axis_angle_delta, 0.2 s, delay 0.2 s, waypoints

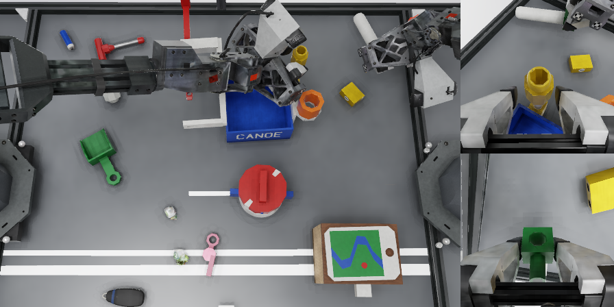R 275 -317 49, 28 12 -95, -34 94 2, 32. L 232 -130 119, 44 -66 -61, -83 -55 -1, 42. Camera -158 -16 821, 29 1 -96, 0 -100 -1

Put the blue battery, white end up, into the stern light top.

right position: -2.8 3.5 6.8; rotation: 0.52 0.37 -0.77 29.3; gripper: 0.0
left position: -1.4 2.8 3.7; rotation: -1.00 -0.02 0.00 0.7; gripper: 4.2
